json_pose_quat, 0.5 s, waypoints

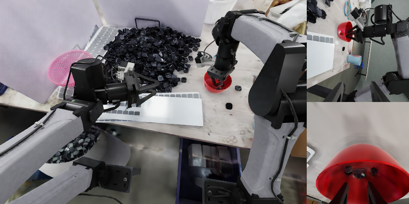R 416 -186 54, -12 -13 -98, 80 -60 -2, 31. L 279 65 188, 39 -88 -27, 13 -24 96, 44. Camera 56 5 553, 43 13 -90, 13 -99 -8
{"right": {"position": [0.416, -0.186, 0.054], "rotation": [0.033, 0.890, 0.446, -0.085], "gripper": 0.031}, "left": {"position": [0.279, 0.065, 0.188], "rotation": [0.590, 0.779, 0.175, 0.121], "gripper": 0.044}}

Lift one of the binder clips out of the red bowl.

{"right": {"position": [0.406, -0.203, 0.024], "rotation": [0.014, 0.892, 0.438, -0.108], "gripper": 0.032}, "left": {"position": [0.279, 0.065, 0.187]}}
